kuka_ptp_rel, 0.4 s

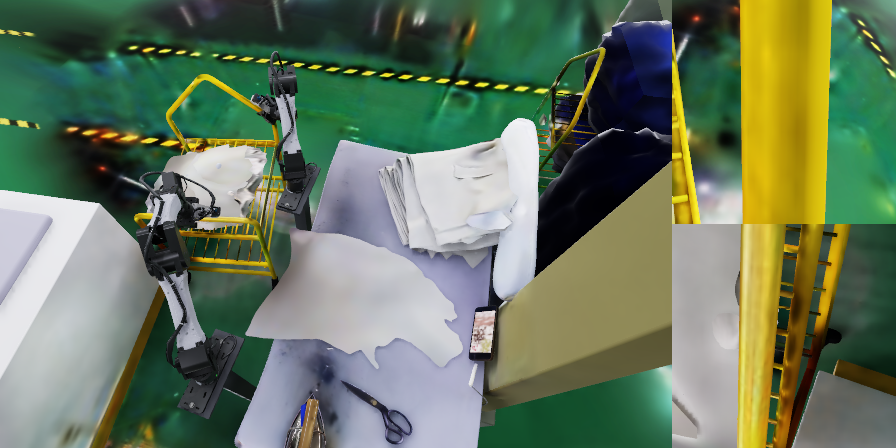R joints 126 148 121 -46 4 104, -317 123 -17, -12 28 -95, 33 -89 -30, 61. L joints 117 140 60 45 -44 -49, -326 718 -38, -90 20 -39, 5 93 36, 23. Camera 387 -390 1143, -15 48 -86, 95 31 1

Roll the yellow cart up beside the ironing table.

R: PTP_REL {A1 0.04, A2 0.07, A3 0.28, A4 -0.27, A5 0.02, A6 0.04}
R: GRIP(62.3)
L: GRIP(0.0)
